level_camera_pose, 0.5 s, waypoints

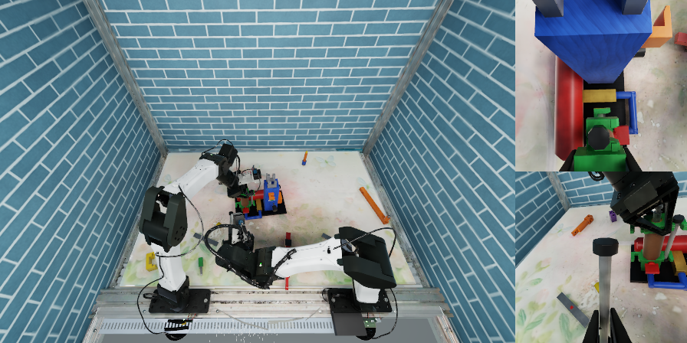R -97 701 318, -37 39 84, 92 23 30, 7. L -52 722 492, 50 86 8, 13 1 -99, 36. Camera 861, 0 77 64, 100 1 0
R476675329463539584592523530007 L487681373550586508513501401036

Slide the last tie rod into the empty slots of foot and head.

R464674346471514594595516527000 L487682373549587507513500401000
